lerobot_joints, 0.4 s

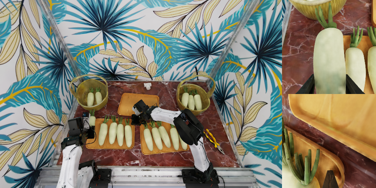R joints 44 124 85 -23 -21 37, 316 94 19, 4 57 -82, 23 -81 -55, 0. L joints 17 47 30 -36 7 13, 237 352 103, 61 6 -79, 4 -100 -4, 48. Camera -100 37 889, 62 0 -79, 0 -100 1
{"right_j1.pos": 44.4, "right_j2.pos": 124.1, "right_j3.pos": 84.9, "right_j4.pos": -22.8, "right_j5.pos": -21.1, "right_j6.pos": 37.3, "right_grip.pos": 0, "left_j1.pos": 16.9, "left_j2.pos": 46.7, "left_j3.pos": 30.3, "left_j4.pos": -36.1, "left_j5.pos": 7.0, "left_j6.pos": 12.6, "left_grip.pos": 51}

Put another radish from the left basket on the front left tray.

{"right_j1.pos": 44.4, "right_j2.pos": 125.7, "right_j3.pos": 84.1, "right_j4.pos": -25.7, "right_j5.pos": -19.5, "right_j6.pos": 37.1, "right_grip.pos": 0, "left_j1.pos": 18.6, "left_j2.pos": 45.7, "left_j3.pos": 22.5, "left_j4.pos": -33.4, "left_j5.pos": 10.2, "left_j6.pos": 14.0, "left_grip.pos": 30}
